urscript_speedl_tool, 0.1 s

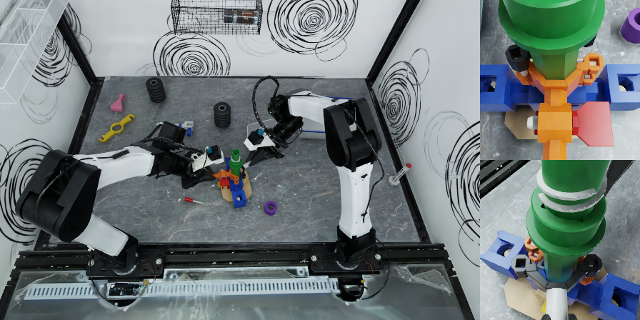R 54 759 474, -68 57 -46, -57 -2 82, 12. L -68 774 431, 71 70 13, 18 0 -98, 13. Camera 860, 2 85 53, 100 -3 0

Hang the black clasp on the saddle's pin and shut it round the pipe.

speedl(in_tool([-0.009, 0.001, 0.006, 0.00, 0.00, 0.00]), a=5) # right
rq_move(255) # right
speedl(in_tool([0.000, 0.000, 0.000, 0.00, 0.00, 0.00]), a=5) # left
rq_move(255) # left
